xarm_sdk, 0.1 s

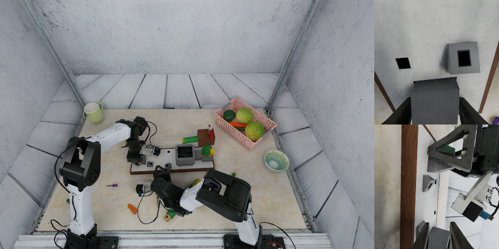R 290 65 73, 87 37 -33, 32 8 94, 26. L 371 173 38, -1 1 -100, -100 4 1, 58. Camera -127 -64 881, 65 0 -76, -1 -100 0
right.set_servo_cartesian([290.1, 65.0, 73.2, 109.3, -2.6, 112.0])
right.set_gripper_position(238)
left.set_servo_cartesian([371.0, 173.1, 37.6, 179.6, 0.5, -92.2])
left.set_gripper_position(535)

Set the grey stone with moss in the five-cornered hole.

left.set_servo_cartesian([372.3, 172.3, 68.2, 180.1, 0.2, -92.2])
left.set_gripper_position(538)
